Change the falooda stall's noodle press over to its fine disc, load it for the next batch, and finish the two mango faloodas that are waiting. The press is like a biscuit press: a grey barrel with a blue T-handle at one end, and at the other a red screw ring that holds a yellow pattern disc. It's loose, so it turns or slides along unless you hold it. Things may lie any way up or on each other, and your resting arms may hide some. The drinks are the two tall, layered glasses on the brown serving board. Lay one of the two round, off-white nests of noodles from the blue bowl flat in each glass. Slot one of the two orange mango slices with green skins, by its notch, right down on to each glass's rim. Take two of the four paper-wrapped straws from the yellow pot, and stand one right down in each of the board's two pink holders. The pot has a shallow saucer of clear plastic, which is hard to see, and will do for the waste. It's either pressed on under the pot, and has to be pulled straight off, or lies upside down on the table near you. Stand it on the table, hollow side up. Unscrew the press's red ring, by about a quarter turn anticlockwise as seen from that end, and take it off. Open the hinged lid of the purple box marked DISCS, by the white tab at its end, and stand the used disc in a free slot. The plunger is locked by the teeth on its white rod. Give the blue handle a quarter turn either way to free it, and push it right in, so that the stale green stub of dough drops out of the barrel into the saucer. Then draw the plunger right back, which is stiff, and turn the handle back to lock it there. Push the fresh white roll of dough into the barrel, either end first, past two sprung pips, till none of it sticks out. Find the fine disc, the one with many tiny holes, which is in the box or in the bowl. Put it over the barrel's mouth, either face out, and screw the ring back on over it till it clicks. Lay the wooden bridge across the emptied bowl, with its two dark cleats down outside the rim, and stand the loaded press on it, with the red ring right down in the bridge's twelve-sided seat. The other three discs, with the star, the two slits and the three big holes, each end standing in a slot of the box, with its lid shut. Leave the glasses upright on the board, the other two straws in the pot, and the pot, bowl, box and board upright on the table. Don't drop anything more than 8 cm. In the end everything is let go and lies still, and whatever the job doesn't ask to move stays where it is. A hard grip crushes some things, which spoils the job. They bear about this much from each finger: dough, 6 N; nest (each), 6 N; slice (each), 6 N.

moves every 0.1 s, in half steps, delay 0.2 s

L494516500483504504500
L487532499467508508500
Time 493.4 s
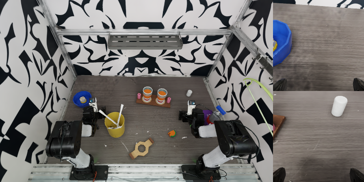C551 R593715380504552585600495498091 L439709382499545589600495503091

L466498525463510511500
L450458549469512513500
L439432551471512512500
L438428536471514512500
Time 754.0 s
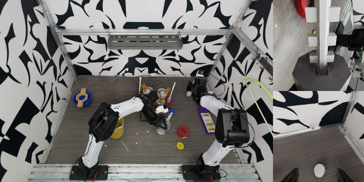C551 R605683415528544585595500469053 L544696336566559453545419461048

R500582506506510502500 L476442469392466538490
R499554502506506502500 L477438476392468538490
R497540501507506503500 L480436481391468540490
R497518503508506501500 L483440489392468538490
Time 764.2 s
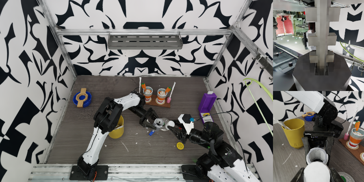C551 R547665329421525556558501581034 L537685336578507438562499578048

R481482525508508507500
R472484532508508507500
R472488538505510509500
R474494537503510508500
R473494534504510506500
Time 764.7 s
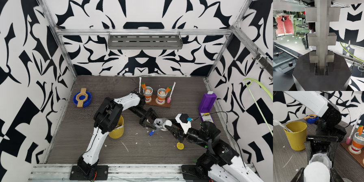C551 R542665330419523555556499583034 L537685336578507438562499578048

R477498530500508504500
R479502526499506504500
R492500520499508504500
R498496514500508504500
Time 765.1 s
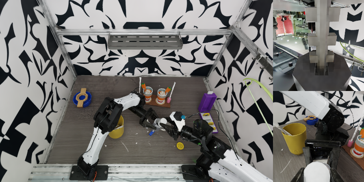C551 R537666334419522555556499583034 L537685336578507438562499578048

R503494510501508503500
R504496510499506502500
R505498509499506502500
R505498509497506501500
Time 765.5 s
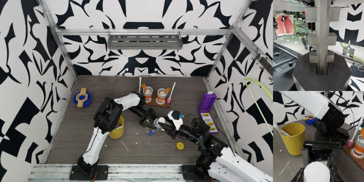C551 R536667335420522555557499582034 L537685336578507438562499578048

R503498508
R503500508
R503496503
R502494501
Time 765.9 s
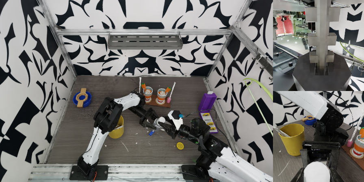C551 R536667336420522556558500582034 L537685336578507438562499578048

R500496500
hold
hold
R500496500
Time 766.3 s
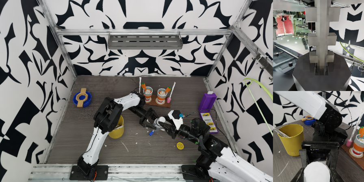C551 R536667336421522557558500581034 L537685336578507438562499578048

R500496500
R498496499
R498496499
R500496500
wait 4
